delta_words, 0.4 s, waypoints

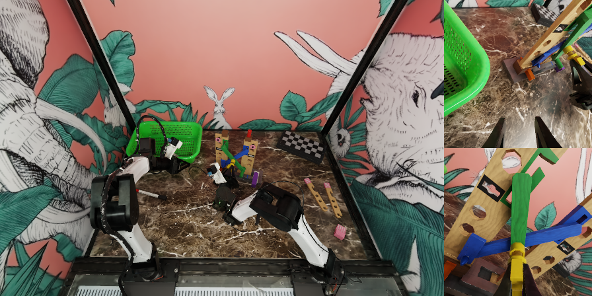R 46 746 504, 27 -3 96, 74 -64 -23, 10. L -159 737 521, 76 53 37, 63 -45 -64, 32. Camera 879, 1 77 64, 100 -1 0

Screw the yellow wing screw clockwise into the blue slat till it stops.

R away 4 tipaway 15 ccw 2 tipleft 54 close 7 L up 1 tipaway 0 open 1
